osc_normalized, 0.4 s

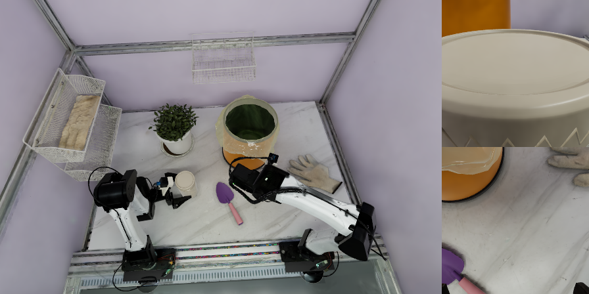R 209 -144 188, 41 -21 -89, -43 -90 2, 95. L 269 162 64, 26 -97 -5, -97 -26 1, 95. Camera -90 11 983, 51 -1 -86, -5 -100 -2

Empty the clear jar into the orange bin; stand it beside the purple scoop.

[-0.001, 0.024, 0.005, 0.034, 0.039, -0.027, -0.99, -0.002, -0.002, -0.001, 0.000, 0.000, 0.000, -0.15]
